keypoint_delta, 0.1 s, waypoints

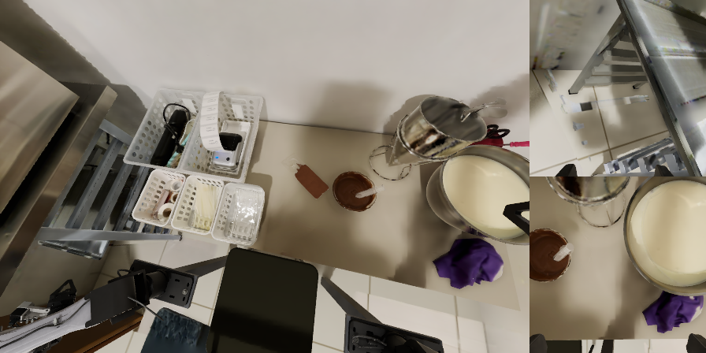R 349 262 25, 9 90 43, 98 0 -22, 92. L -874 746 -176, -54 48 69, 46 -52 72, 51. Camera 566, -9 94 34, 100 10 0

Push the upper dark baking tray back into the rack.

L486514503496484501505491514
